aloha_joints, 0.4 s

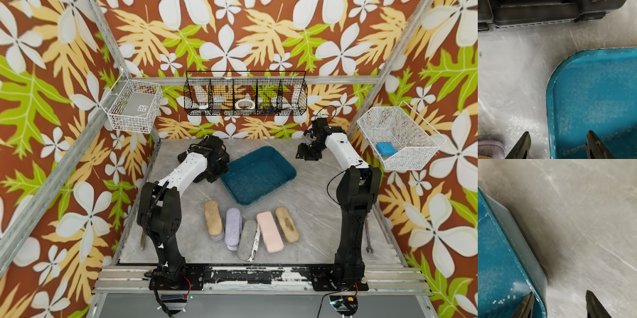R joints 2 128 120 -65 -14 5, 502 -237 119, 27 25 -93, 3 -97 -25, 48. L joints -18 106 87 -51 3 -51, 399 159 120, 30 -17 -94, 48 -83 30, 49. Camera -117 63 864, 64 1 -77, 0 -100 -1
[-0.320, 1.843, 1.517, -0.899, 0.059, -0.885, 0.52, 0.044, 2.235, 2.101, -1.131, -0.237, 0.093, 0.51]

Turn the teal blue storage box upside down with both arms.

[-0.319, 1.899, 1.599, -1.000, 0.103, -0.908, 0.51, 0.045, 2.338, 2.275, -1.301, -0.271, 0.075, 0.51]
